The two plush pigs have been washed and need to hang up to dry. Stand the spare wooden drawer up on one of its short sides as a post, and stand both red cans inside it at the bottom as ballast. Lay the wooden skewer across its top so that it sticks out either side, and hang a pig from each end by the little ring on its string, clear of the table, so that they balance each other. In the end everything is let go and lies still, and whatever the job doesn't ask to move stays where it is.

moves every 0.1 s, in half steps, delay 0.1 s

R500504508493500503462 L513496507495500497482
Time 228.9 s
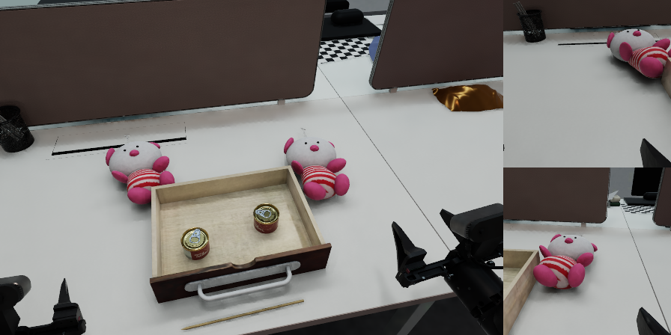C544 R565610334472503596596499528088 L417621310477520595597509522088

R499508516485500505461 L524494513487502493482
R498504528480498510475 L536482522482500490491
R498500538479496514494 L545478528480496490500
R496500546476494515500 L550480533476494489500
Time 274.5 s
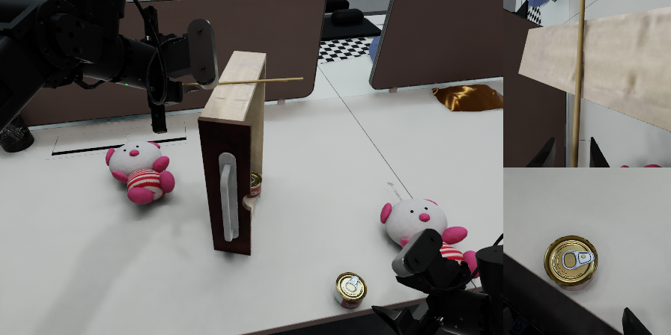C544 R552631312448566554572500569070 L475569369552557564508571430021

L445470462498488491500
L445490480493478484519
L450506496492470478519
L455516511493466474510
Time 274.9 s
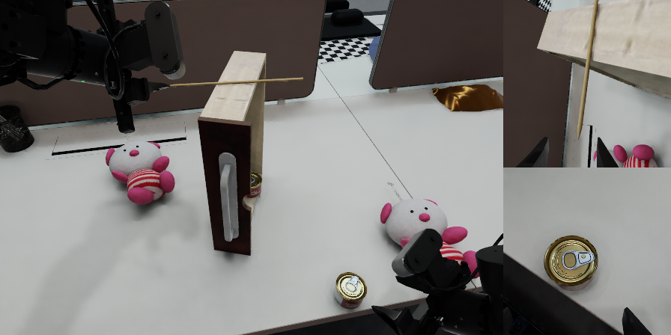C544 R552631312448566554572500569070 L465564363549554568520569430034

L456512517496464473500
L457512520497462475500
L457514520497460475500
L459516520497460475500
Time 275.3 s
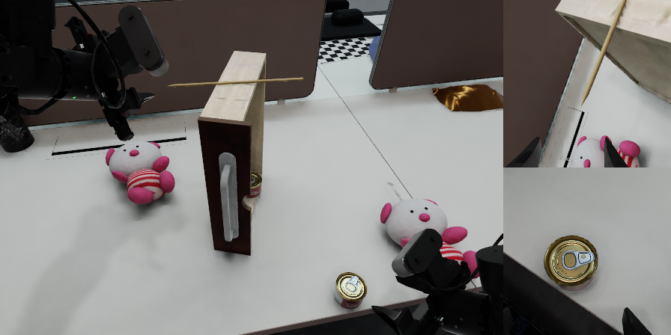C544 R552631312448566554572500569070 L458568364542550575545561434039

L461516519497462473500
L463518519497462473500
L464520517497462473500
L466524515496460473500
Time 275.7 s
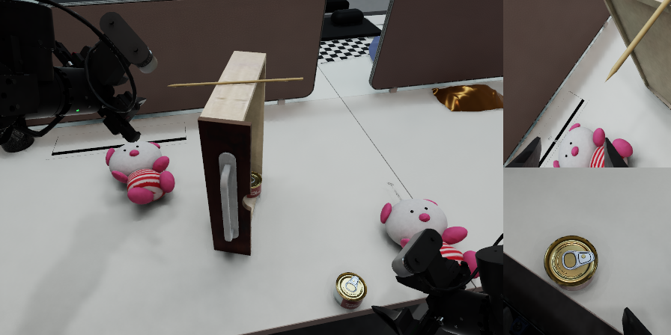C544 R552631312448566554572500569070 L452573366533547582568549445039

L468524516495460474500
L472526515497460475500
L475528511497462473500
L480530510497462473500
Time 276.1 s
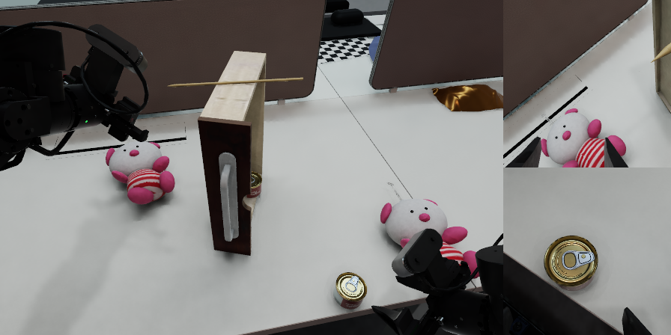C544 R552631312448566554572500569070 L448578368521546586584537459039

L480530510497460473500
L482532508497460473500
L482534507499460473500
L484538507497462473500
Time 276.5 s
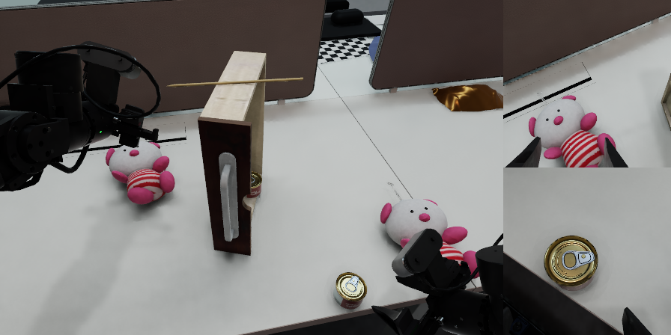C544 R552631312448566554572500569070 L445585369508547588596519481039

L486540507497462475500
L486540507497460475500
L485542505497460475500
L482542507496460473500
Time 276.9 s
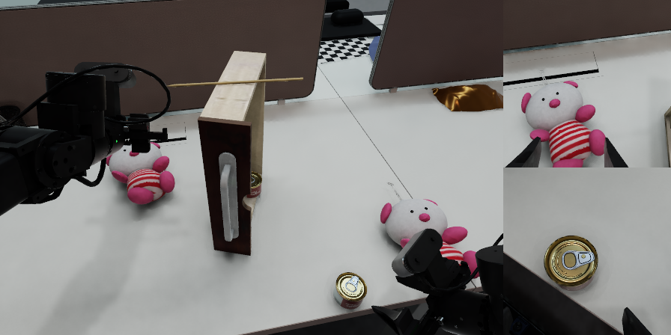C544 R552631312448566554572500569070 L444592369498549587600504500039

L482542507496460473500
L480540506495460474500
L481540504495460474500
R485520513 L479540504495460476500
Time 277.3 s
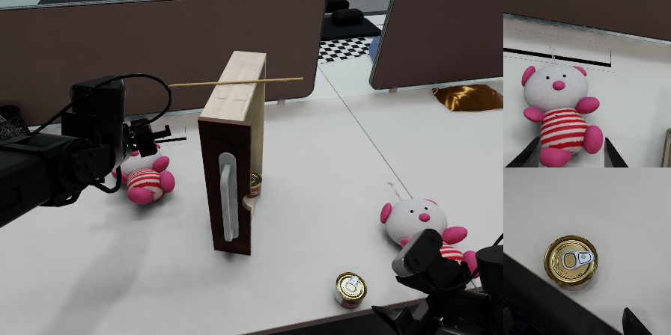C544 R552631312448566554572500569070 L442601370486554583596486525039

R470538526 L478538506497462477500
R466546538 L476538505495460476500
R464540546508504502500 L474536505495460474500
R469534543510504502500 L473538504495460476500
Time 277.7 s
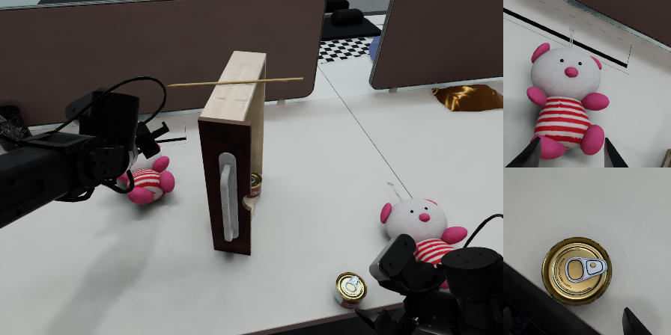C544 R546640315448568551570501571070 L440608372478560577584472546039

R473526539509504504500 L471538504495460476500
R481514533507504504500 L473540503495460476500
R486506526507504504500 L473538503494462478500
R492500517505504503500 L480526500497472487500
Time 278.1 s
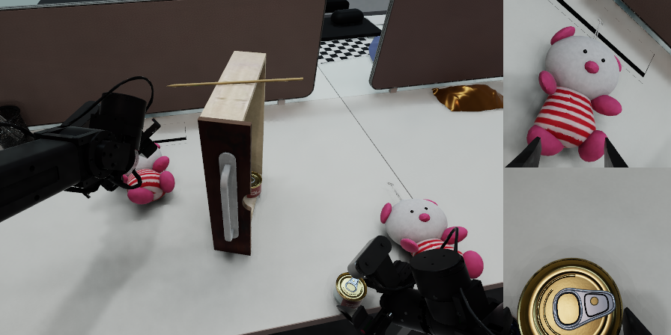C544 R542647320448567552571500571070 L437615373472567569566460564039

R496500511 L480522498496476491500
R496500509 L482520500496476491500
R498502510 L482522500496478491500
R500500508 L482516498497484495500
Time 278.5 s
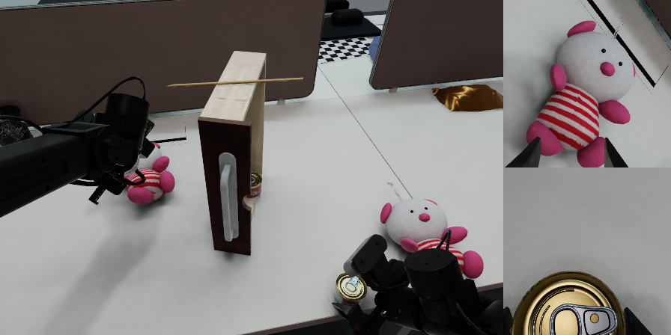C544 R541648321447567553571500570070 L436619374470571564552456573039

R501496504504502501460 L484514499496486497500
R504494503504502501460 L488516500497484495500
R504494503502502500460 L488516498497486495500
R504496503500502500460 L486514497497486495500
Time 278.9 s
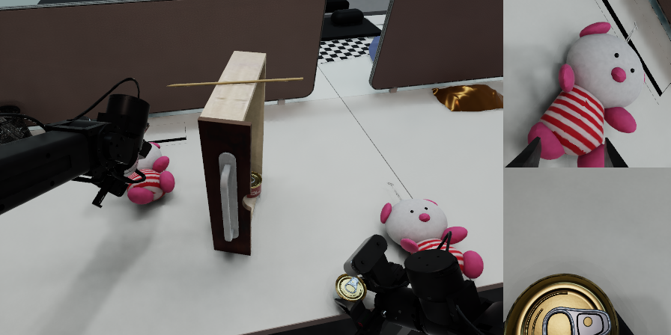C544 R541648321447566554571500570052 L434621374469573561544455578039

R501496504502502500460 L488514500497488495500
R501496504502502500460 L490512498496492499500
R501496504 L493508496
R501496504 L493504496
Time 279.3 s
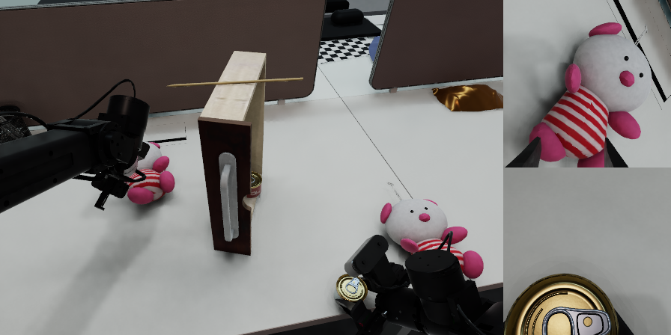C544 R541648321447566554571500570052 L433623374468575558538454580039

R501496504 L492504498
R499496504 L492504498
R499496504 L492502498
R500496502 L494500499
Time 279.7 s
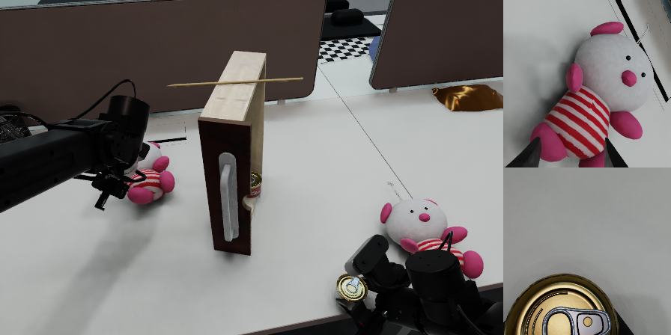C544 R541648322448566554572500570052 L433623374468575558538455580039

R498496502 L496500499
hold
hold
hold
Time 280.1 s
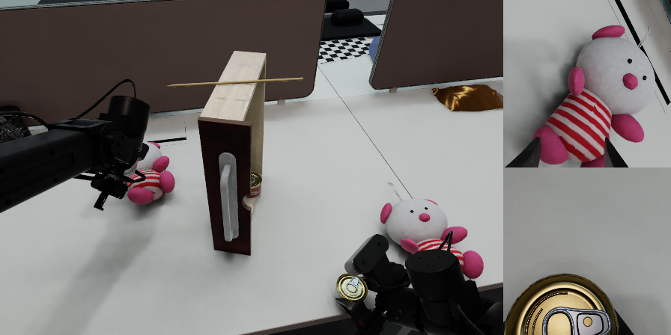C544 R541647322448566554572500570052 L433623374467575557538455581039

hold
R497474504
R496450507500498500490
R484452525498490498490
R474470537497482495490
R476486526496484497490
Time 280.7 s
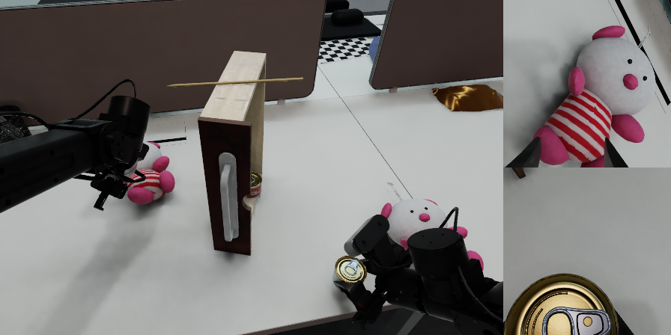C544 R539639326447565554571500571052 L433623374467575557538455581039

R473488533502480500490 L487516512502500498500
R466494544500478498490 L476534526503500496500
R458490555502472498490 L470544535506502493500
R456486556504470501490 L474544537506506491500
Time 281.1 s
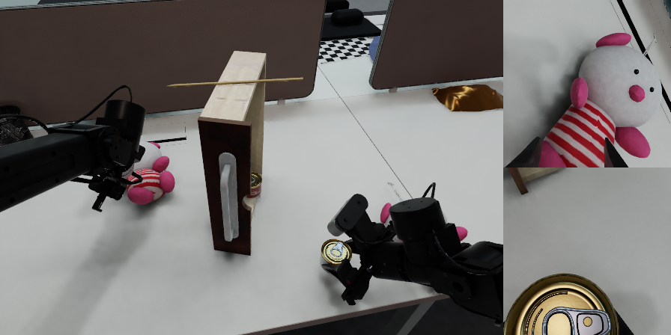C544 R534637335442567547563500578052 L429627376466575557536454581039

R458490553502470502490 L479540541506506493500
R459492551502470502490 L486538540505506497500
R459496549500470500490 L493530535502504498500
R462500547498470500490 L497520532505504497500
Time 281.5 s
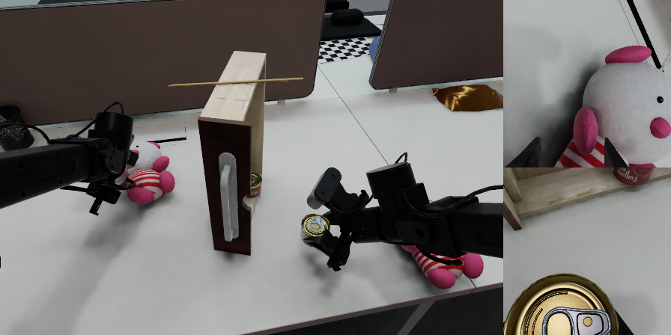C544 R526635347435566538549498587052 L424636382468575558535453581039

R477502522498478502490 L500508520505504497500
R478504516498482502490 L501506515
R476506519498482502490 L501504515
R475504521498482502490 L503506513
